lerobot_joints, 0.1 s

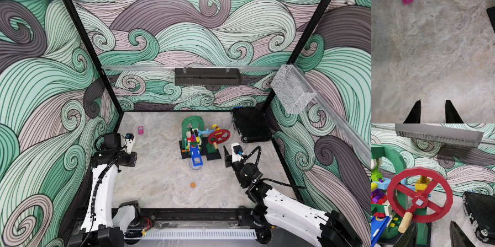R joints 41 49 14 34 28 -7, 281 -166 219, 98 21 -1, 21 -97 14, 41. L joints 11 58 59 -64 9 17, 233 324 190, 46 -7 -88, -14 -99 0, 30. Camera -126 57 887, 64 0 -76, 0 -100 0
{"right_j1.pos": 40.6, "right_j2.pos": 49.4, "right_j3.pos": 13.7, "right_j4.pos": 33.7, "right_j5.pos": 28.1, "right_j6.pos": -6.7, "right_grip.pos": 45, "left_j1.pos": 10.7, "left_j2.pos": 58.4, "left_j3.pos": 58.6, "left_j4.pos": -63.9, "left_j5.pos": 9.0, "left_j6.pos": 17.1, "left_grip.pos": 33}

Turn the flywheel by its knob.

{"right_j1.pos": 47.8, "right_j2.pos": 52.6, "right_j3.pos": 14.6, "right_j4.pos": 34.3, "right_j5.pos": 38.3, "right_j6.pos": -1.3, "right_grip.pos": 46, "left_j1.pos": 10.7, "left_j2.pos": 58.4, "left_j3.pos": 58.6, "left_j4.pos": -63.9, "left_j5.pos": 9.0, "left_j6.pos": 17.1, "left_grip.pos": 33}
